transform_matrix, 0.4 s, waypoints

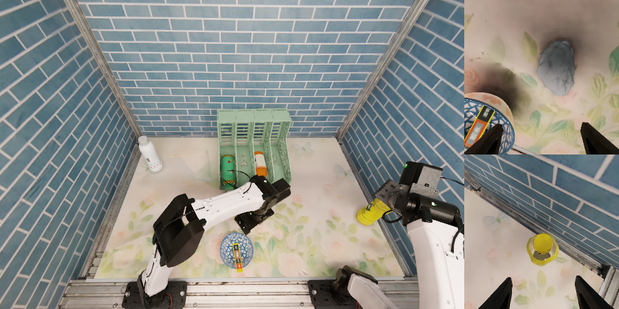R 221 -465 251, 42 -58 -70, -81 -59 0, 64. L 211 -22 89, 4 5 -100, 58 -81 -2, 82. Camera -53 61 800, 64 -1 -77, -1 -100 1
right matrix: 0.415 -0.809 0.416 0.221 -0.568 -0.588 -0.576 -0.465 0.711 0.003 -0.703 0.251; gripper: 0.064
left matrix: 0.811 0.583 0.040 0.211 0.581 -0.812 0.052 -0.022 0.063 -0.019 -0.998 0.089; gripper: 0.082

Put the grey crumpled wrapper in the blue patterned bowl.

right matrix: 0.408 -0.815 0.411 0.220 -0.570 -0.579 -0.583 -0.465 0.713 0.004 -0.701 0.250; gripper: 0.065
left matrix: 0.682 0.706 0.191 0.241 0.685 -0.708 0.171 -0.026 0.256 0.015 -0.967 0.082
